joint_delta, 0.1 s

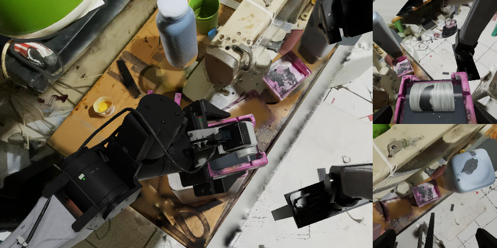R joints -14 77 98 -84 -5 -11, 276 -359 295, 46 0 -89, -3 -100 -1, 92. L joints -63 83 80 -35 23 26, 131 -91 283, -1 -82 -57, -98 11 -15, 92. Camera 7 -11 853, 30 -4 -95, -32 -94 -6

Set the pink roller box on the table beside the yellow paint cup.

L530519501494563467500
